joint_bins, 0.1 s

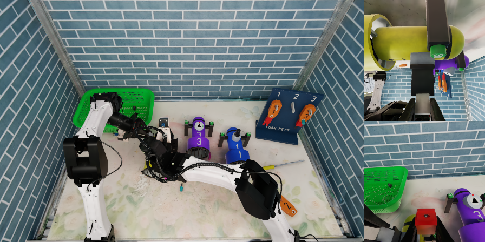R joints 61 124 96 0 60 26, 396 106 200, 97 -4 -25, -5 -100 -3, 23. L joints 2 125 114 -85 51 -80, 405 182 165, -5 -78 -63, 100 -9 2, 18. Camera -106 45 886, 63 0 -78, -1 -100 0

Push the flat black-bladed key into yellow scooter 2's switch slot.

129 134 137 124 129 129 0 128 128 128 128 128 128 36
